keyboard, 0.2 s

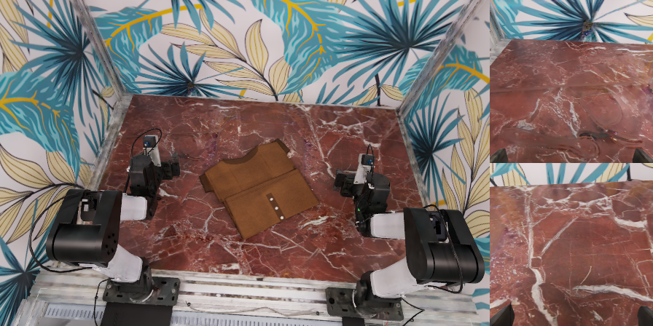R 370 808 484, 9 42 90, 100 0 -10, 94. L -258 782 533, 0 35 94, 100 -1 0, 94. Camera 884, 2 84 54, 100 -2 0

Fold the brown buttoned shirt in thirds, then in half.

R> a9 r5 w7 k2 q2 l1 x11 L> d6 r2 s2 k3 q1 l1 x12
